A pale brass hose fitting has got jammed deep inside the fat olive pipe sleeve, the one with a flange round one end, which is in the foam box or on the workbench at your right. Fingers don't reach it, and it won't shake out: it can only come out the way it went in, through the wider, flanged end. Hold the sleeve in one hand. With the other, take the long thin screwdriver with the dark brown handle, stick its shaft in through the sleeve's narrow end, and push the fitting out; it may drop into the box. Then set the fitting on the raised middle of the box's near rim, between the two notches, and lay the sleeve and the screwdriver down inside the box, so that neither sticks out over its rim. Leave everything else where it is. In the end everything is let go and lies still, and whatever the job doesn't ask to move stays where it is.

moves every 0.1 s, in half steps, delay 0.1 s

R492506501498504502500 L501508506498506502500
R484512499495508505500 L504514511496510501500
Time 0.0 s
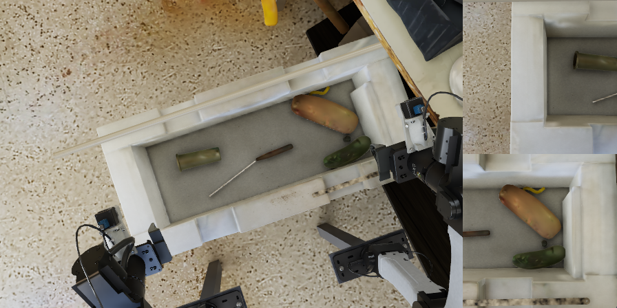C587 R584710272484588545595500533092 L456707229482588545595502532092

R464530500488522512495 L508534526491526505500
R445542503481534515495 L514550541487540508500
R426558506474548520491 L519568556482558511500
R418570509470562523494 L524578563480568511500
R412574506468570525491 L528582565482576511495
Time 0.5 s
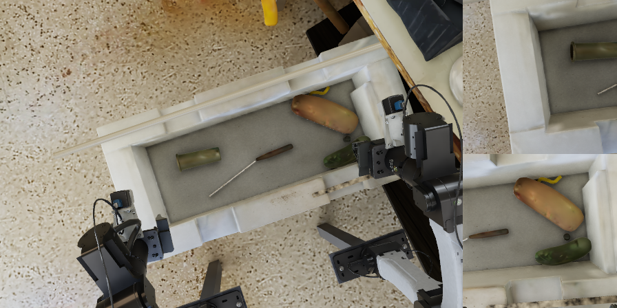C587 R573718272483591538597511520083 L458717234488591540599507514092

R410574506466576523494 L530582568484580510495
R412574504466580521491 L533582568489582508500
R414578504467580519494 L535582569491584505500
R422582504465582517492 L538582567493586503500
R427586502465580515494 L538582567496586501500
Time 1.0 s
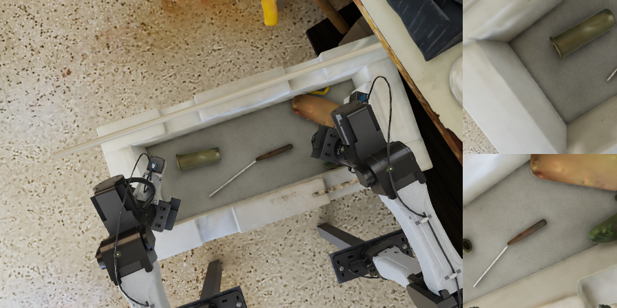C587 R554733273484596523594522475069 L461735247500595531594511467088

R433592501466580513491 L541584561498588500495
R436596498464578512494 L543586558498588498495
R446602495464576510492 L545586550503588494500
R452604494462574508494 L545586548505588493500
R463598490465568504493 L545578538510582491500
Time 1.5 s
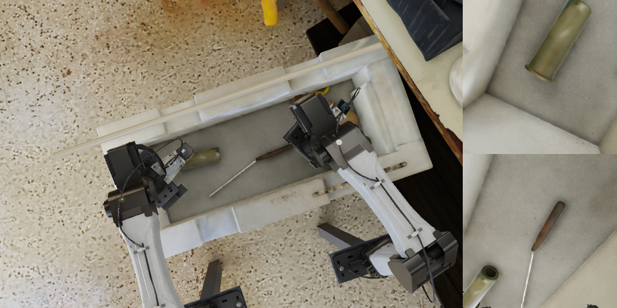C587 R541753275486599509571516432055 L466754257514597521566507425083

R467592491469562503500 L546574530510576489500
R473576490475552502495 L543560521512564490500
R477564490478544500500 L540552517510554489500
R483544491484532501500 L533536511508540491500
R485532492488522500500 L529524509508530491495
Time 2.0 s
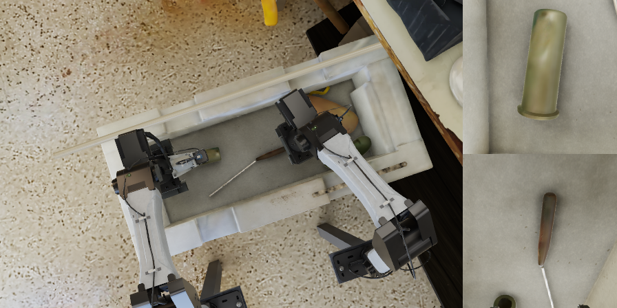C587 R537769276486599497543504410047 L471768262524596516533508406083

R489520492492514501500 L523514508506520491500
R489514494494508501500 L519508505505514493500
R491510494 L517506507503510492500
R491510494 L517504507503508492500
R493510495 L517504507503506492500
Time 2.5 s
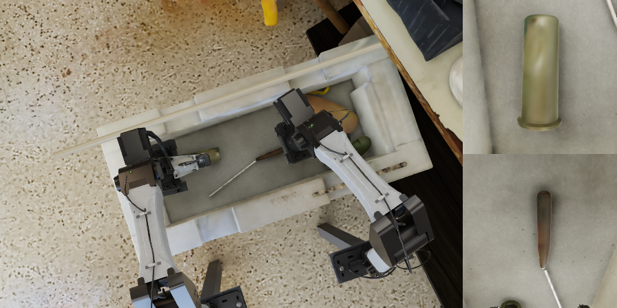C587 R536771275486599495536500407047 L471769262526595516524509403079

R493508495 L517504507503506492500
R493508495 L513504506503504494500
R494504497 L510502504
R496502497 L506502501
hold
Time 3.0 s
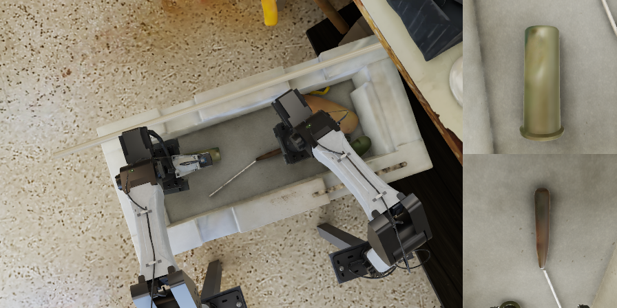C587 R536772275486599494536499407047 L473770263529594516522510403079

hold
hold
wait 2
R500512500 L502512500
R498522498 L506524503
R495554493 L515556507
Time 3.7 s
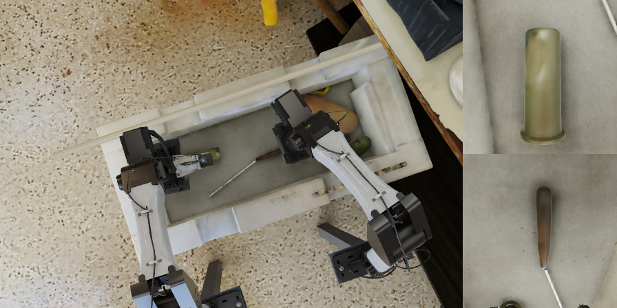C587 R535773275485599494536500407047 L474771263530594517522511403079

R493578491 L523582510
R494596485 L529600507494498499500
R495598483 L534604505492496499500
R494582487496500497495 L528586504492494499500
R496568489498500498495 L522572504492492499500
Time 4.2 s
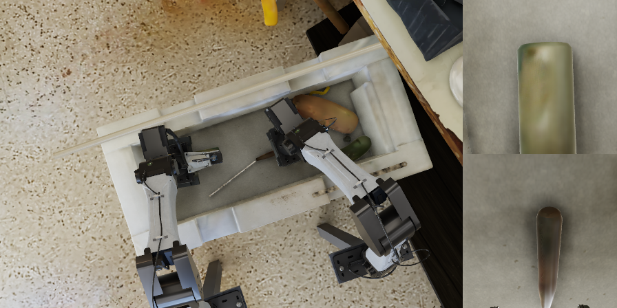C587 R533790274485599495537501407046 L480789266530594518519512403079

R497544493 L512546504496492499495
R499530496 L506530503496492501495
R500514498 L502514500496494501500
R502506498 L498506500498494502500
R502502498 L496502501498494502500
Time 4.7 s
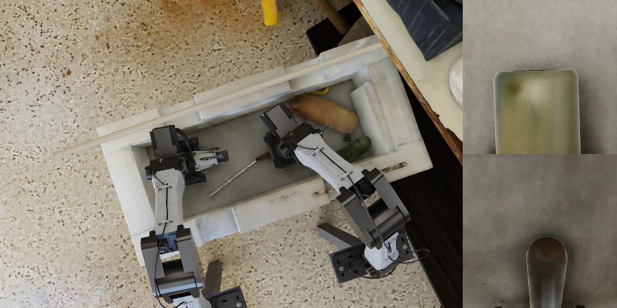C587 R532798273485599494537500407043 L483798267531594516519510402074

R502502500 L494500501498494502500
L494500501498494502500
L494500501
L496500501
L494500501
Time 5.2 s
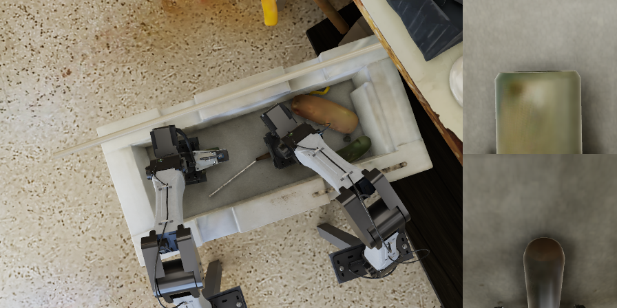C587 R532798273485599494537500407043 L483798267531594516521510403074

L496500501
L496500501
hold
hold
hold
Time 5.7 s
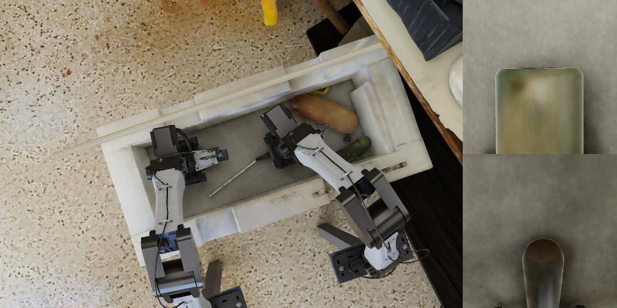C587 R532798272485599494537500407043 L482798267530594516522509403074

hold
R502500502500500498460 L500498502502500500460
R502500500500500498460 L499498504502500500460
R500500502500500500483 L500498502500500500460
R500498502500500500486 L500498500500500500460
R500498502500500500486 L500498502502500500460
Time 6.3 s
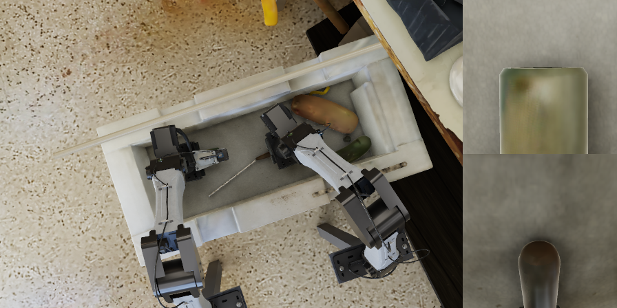C587 R532798272485599494537500407015 L482798267530594516522510403044

R500498502500500500486 L500498502502500500460
R501486506 L502494500500498498490
R505474509502500498490 L502490500501496496490
R511438522506500499490 L508480499503490492490
R514402537512500500490 L514468500504484488490
R527366571524498500490 L529454497507474481490
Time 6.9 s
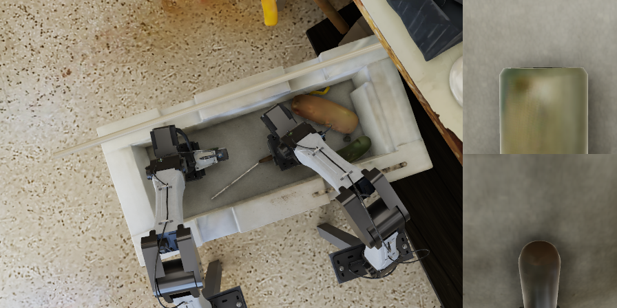C587 R535797270490599490536494407015 L482798267530594516524509403044

R540342604536496502490 L541440497508468473490
R564348628545494499490 L553434498511464467490
R584366629546490493490 L562430506514462466490
R590384618540488488490 L570438503512464463490
R588392607538488488490 L573446500508468463490
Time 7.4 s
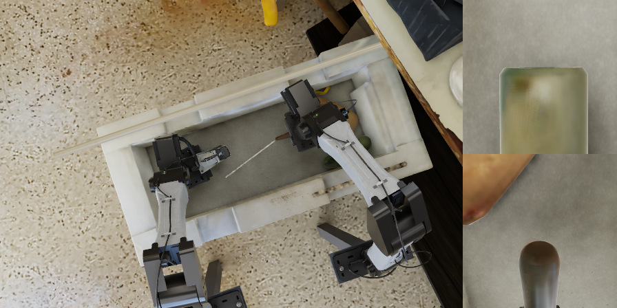C587 R546776287495600505536506407015 L488793266536589527545509411044

R572398595536488490490 L565454496505472466490
R561402583534488489490 L559458495505476468490
R525416571528490492490 L551458498506480473490
R496428562523492496490 L545458499506484477490
R482448548516494499490 L535458500505490481490
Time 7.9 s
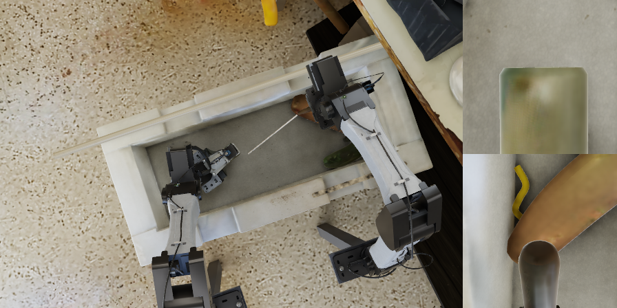C587 R557764302502598520540517410015 L498791266543583535560502420044

R485474532508496499490 L528460503507494485490
R488490514 L521460506508498487490
R490486511504496499490 L519462505510500491490
R492480511506496501490 L517462505511502492490
R494478513508498501490 L515462505511502494490
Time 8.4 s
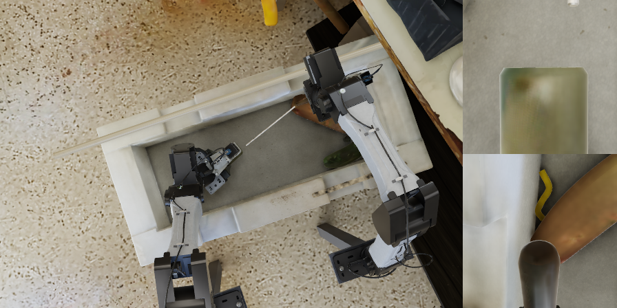C587 R555762306503597522541519411015 L500791265545582536565497424044

R496478512506498501490 L515462505511504494490
R496480510506498501490 L515462505511504494490
R496482510506498501490 L513468504511504496490
R497488504 L510482502507502497490
R498490502 L505496497
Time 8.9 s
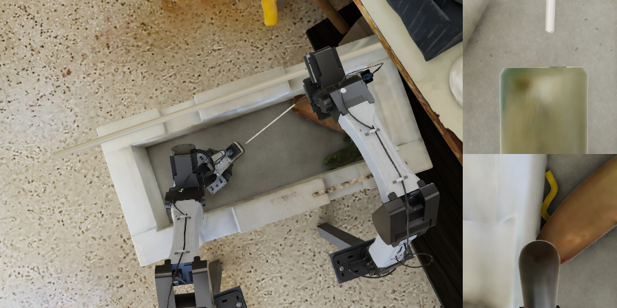C587 R555761307503597524541521411015 L502787266547579539564500423044

R498492502
R500494502
R500494500
R500496500
R500496500
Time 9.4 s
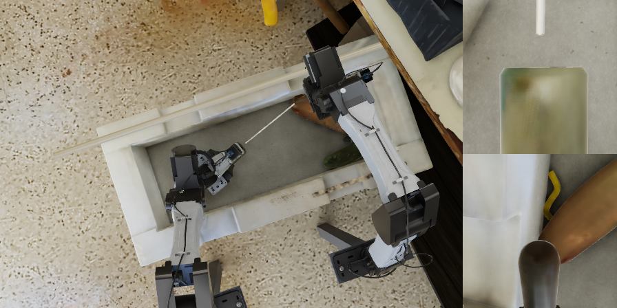C587 R555760308503597525542521412015 L503786266548578539564500423044

R502496500
R502496500
hold
hold
R500496500
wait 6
R495502493
R490506488
R480512476
R475518470
R466530460
R461536455
R459538451496506499490
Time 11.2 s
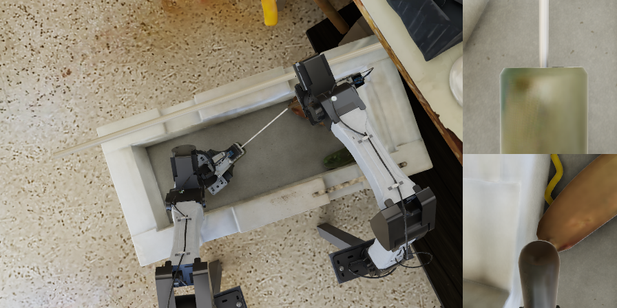C587 R549761304502597526545523413015 L502786266548578540564500423044

R459536451496506499490
R468532458496508499490
R476530464498508500490
R479528466498508500490
R481528465496506497490
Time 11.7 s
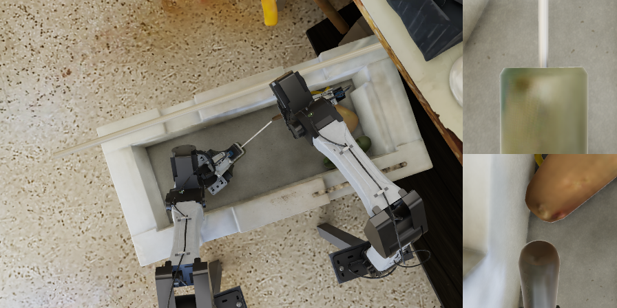C587 R540765297502597526545523413015 L502786266547579540564500423044

R472530461496504499490 L504498503
R467536456494504501490 L506494503
R461540451491502503490 L506494503501502494490
R454542444489500504490 L510492504501504494490
R449546439487498506490 L512492504501504492490
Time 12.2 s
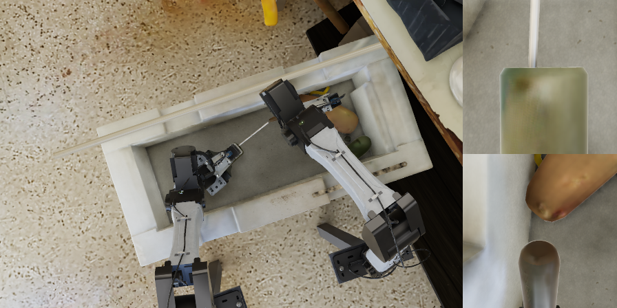C587 R539765296507595531542526413015 L501788265544580539566501424044

R444550432483496507490 L513490506503506492490
R439554427480494509490 L517488507503506492490
R435560425480494511490 L521488506503508492490
R436562423478492511490 L527486508506510491490
R438564423476492510490 L533482509506512487490
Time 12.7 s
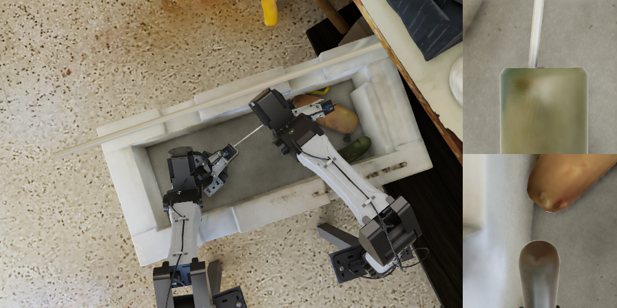C587 R535766294510593536541529413015 L497789265540583539568501427044

R445562426474492510490 L539480508507514483490
R449564429472492512490 L543478509509514483490
R450564431472490512490 L547478510509516481490
R452564431472490512490 L547478510509516481490
R452564431472490512490 L547478510509516481490
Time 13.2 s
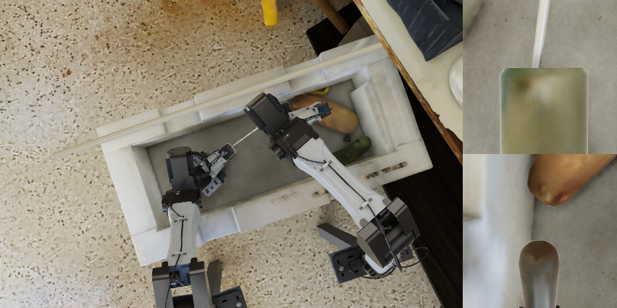C587 R533765293510592537540530414015 L496789265538584539569502428044

R452564433472490512490 L547478510509516481490
R454562434472490512490 L547478510509516481490
R454562434472490512490 L547478510509516481490
R454562434472490512490 L547478510509516481490
R454562434472490512490 L547478510509516481490
R454562436472490512490 L547478510509516481490
R454562436472490512490 L547478510509516481490
R454562436472490512490 L547478510509516483490
R454562436472490512490 L545478509509516483490
R456562436472490512490 L545478509509514483490
R455562438472490512490 L545480509509514483490
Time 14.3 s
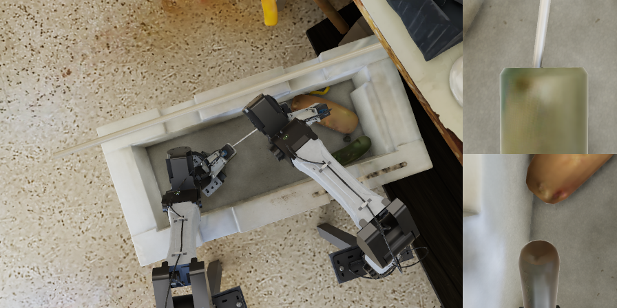C587 R533766293510592537540530414015 L496789265539583539569502428044

R457562438472492512490 L543480509507514483490
R474556451477496506490 L520492501501508492490
R497542479486502502490 L493502503
R511524498494504499490 L486510502497496508490
R511510506 L484512499496496510490
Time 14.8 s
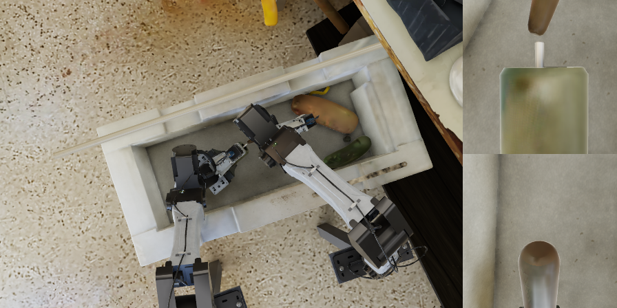C587 R525773283501597525544522413015 L504785266552576540563498422044

R511502508 L484512499496496510490
R509502506 L486512500499496508490
R509502506 L488508502499498506490
R509502506 L492506501
R507500507 L496504499
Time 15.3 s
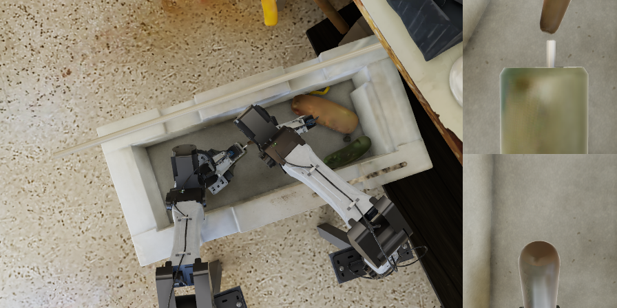C587 R525774283501597524544521413015 L503785266549578539563499423044

R505498507 L500506498
R505498505 L501506496
R502498502 L501504496
L501504496
L501504496
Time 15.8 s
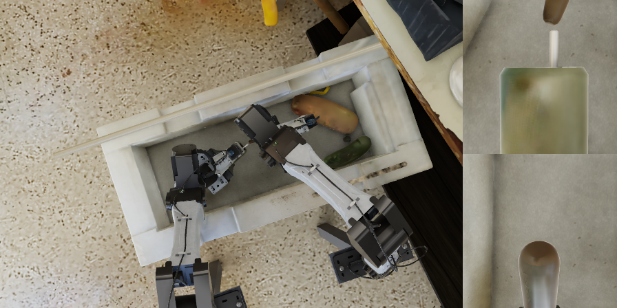C587 R526774283502597525543521412015 L503786266548578540563500423044

L501504496
R509494510 L502504498
R519488517 L500504498
R548474540 L500504498
R570460558 L502504498
R590442580 L500504498
R596422593503492505490 L500504498
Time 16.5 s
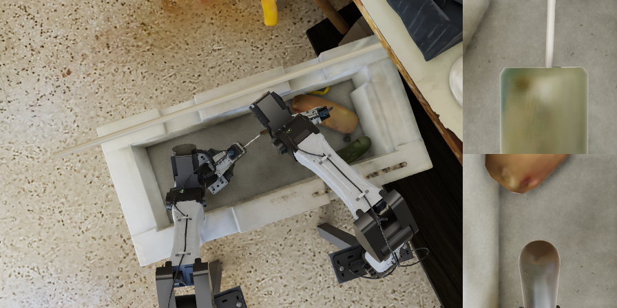C587 R536773290505597523540519410015 L503786266548578539563500423044

R590416594507488505490
R575420587509486506490
R550438555503486507490
R535452534498486510490
R519480483494488511490 L502504502499502504490
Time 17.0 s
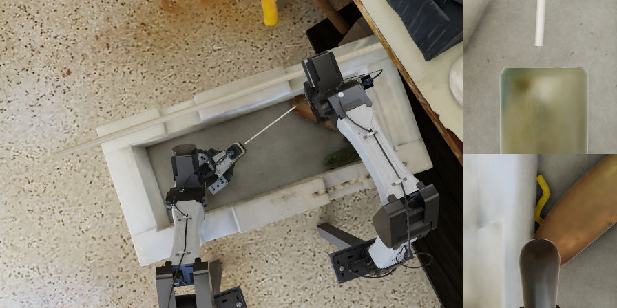C587 R556762306506597524538520410015 L503786266548578539563500423044

R511498443494490513490 L503506505499504508490
R505512395490494513490 L502510514495510519490
R498504378491496517490 L499514528495516530490
R469514394491502521490 L503518541496524538490
R438536407486504524490 L501522543495528544490
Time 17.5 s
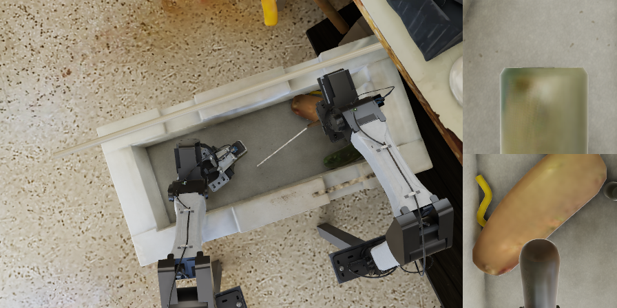C587 R564767293504599515539512409015 L503788267545583533561499421044

R404570420477506527490 L498522536497528544490
R388588419471510528490 L495520532498526540490
R392596432470512525490 L492526525499518530490
R406600432466512521490 L492534523502512523490
R432586446475510516490 L492532513501506516490
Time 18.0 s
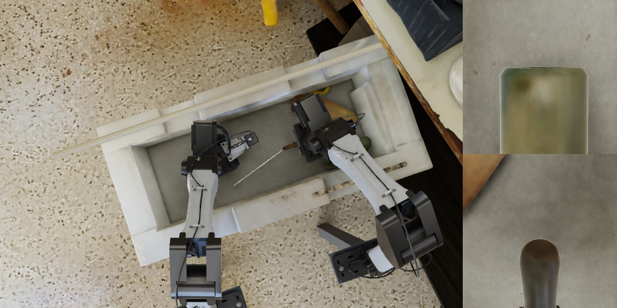C587 R548784278491600503535505406015 L504794272530593521545505411044

R448572461486506512490 L496526510502504511490
R464548470490504509490 L498510514505502507490
R474534473491502507490 L500502514505502505490
R481516479493500505490 L500500512505502505490
R483506483495498505490 L500500512505502505490
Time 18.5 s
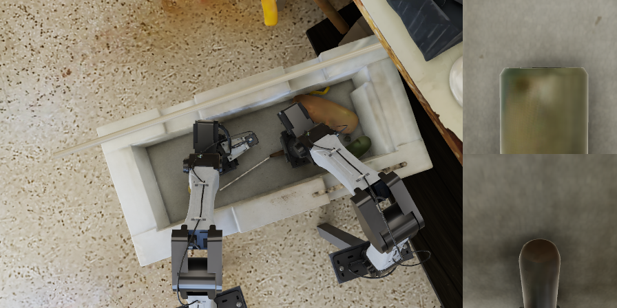C587 R542797274488599497531501405015 L503798272528594519544505410044

R483500483495498505490 L500500512505502505490
R483500483495498505490 L500500510505502505490
R483500483495498505490 L501500508
R483500483495498505490 L501500504
R486500486495498505490
